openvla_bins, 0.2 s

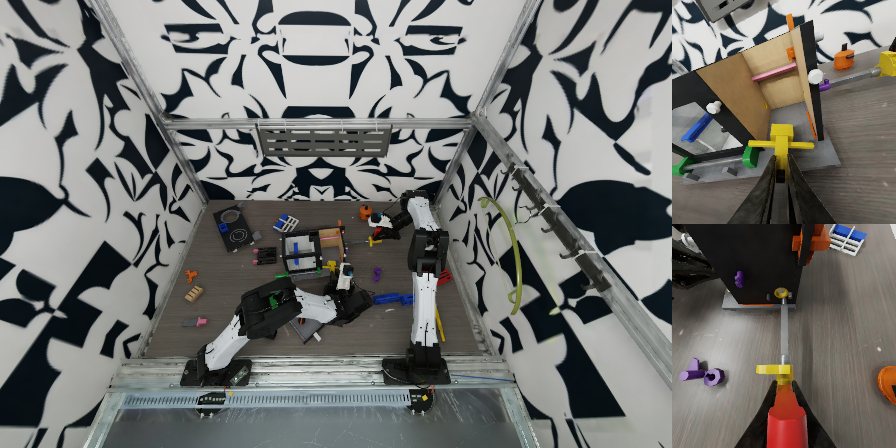R 161 52 1008, -70 51 49, -14 -78 61, 15. L -9 187 929, -22 -59 78, 92 14 37, 14. Camera 891, 1 -63 -77

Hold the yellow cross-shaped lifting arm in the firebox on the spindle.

128 128 128 129 128 128 0 128 128 128 128 128 128 0
